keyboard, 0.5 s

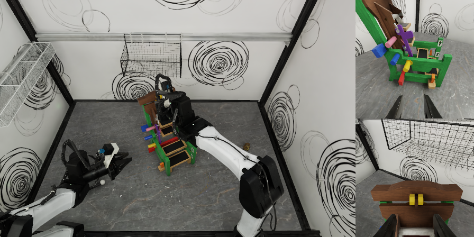R -55 589 577, -45 30 84, 88 0 47, 48. L -198 736 405, 80 21 57, 58 -2 -81, 29. Camera 897, 1 77 64, 100 -1 0

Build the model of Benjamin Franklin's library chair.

R> a6 f5 w14
